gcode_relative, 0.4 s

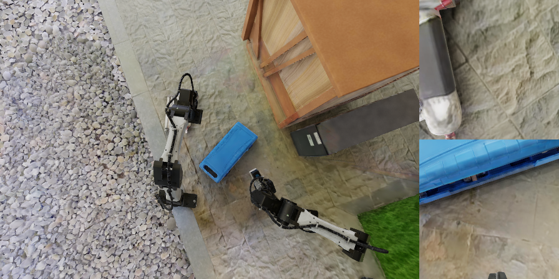R 143 -47 163, 46 32 -83, 59 -81 1, 0. L 418 275 125, 20 -17 -97, -8 -99 15, 60. Camera 164 163 1192, 14 2 -99, 13 -99 0

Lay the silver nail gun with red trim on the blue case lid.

T2 G91 G1 X19.5 Y13.2 Z-3.9 A2.3 B0.9 C2.4 S68.0
